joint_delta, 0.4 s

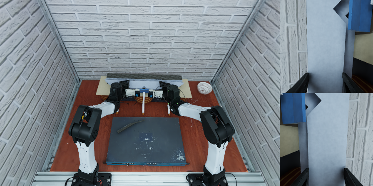R joints 25 114 69 29 8 -83, 529 -84 167, 92 28 -27, 29 0 96, 59. L joints -16 112 67 30 5 86, 538 137 168, 90 -34 -27, -28 0 -96, 59. Camera -118 64 890, 63 -1 -78, 0 -100 1

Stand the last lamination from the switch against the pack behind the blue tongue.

R497540479593496485483 L501543477594498513484
